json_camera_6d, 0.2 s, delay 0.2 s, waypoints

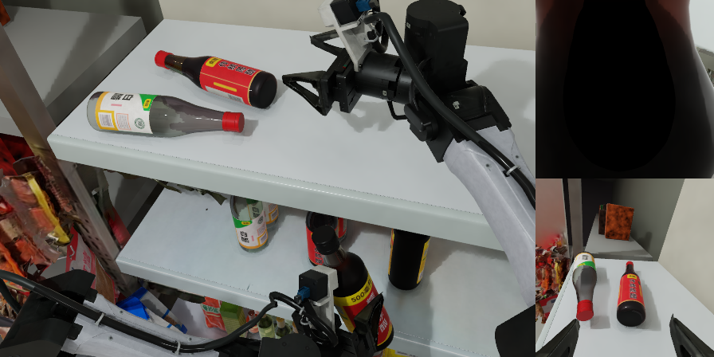R 53 -165 684, -83 -30 47, 51 -73 44, 81. L 131 173 718, 60 -57 56, 74 14 -66, 64. Camera 867, -11 -70 -71
{"right": {"position": [0.053, -0.165, 0.684], "rotation": [-0.209, -0.610, -0.764, 0.515, -0.733, 0.444], "gripper": 0.081}, "left": {"position": [0.131, 0.173, 0.718], "rotation": [-0.299, -0.810, -0.504, 0.741, 0.136, -0.658], "gripper": 0.064}}

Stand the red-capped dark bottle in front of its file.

{"right": {"position": [0.022, -0.177, 0.736], "rotation": [-0.224, -0.618, -0.754, 0.553, -0.718, 0.424], "gripper": 0.080}, "left": {"position": [0.149, 0.190, 0.748], "rotation": [-0.196, -0.787, -0.584, 0.780, 0.236, -0.580], "gripper": 0.023}}
